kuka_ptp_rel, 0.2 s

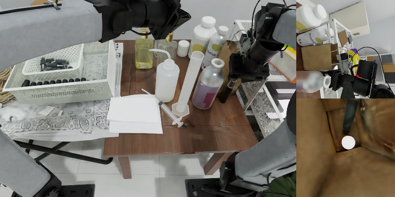R joints -17 86 66 -53 -1 -6, 312 -322 126, 29 -7 -95, -18 -98 1, 41. L joints -38 92 78 -4 24 -65, 354 -127 315, 44 -85 -28, -15 -38 92, 0. Camera -98 -1 554, 62 -5 -78, -5 -100 2

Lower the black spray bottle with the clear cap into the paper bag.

R: PTP_REL {A1 -0.05, A2 0.18, A3 -0.22, A4 0.16, A5 -0.28, A6 0.07}
R: GRIP(41.0)
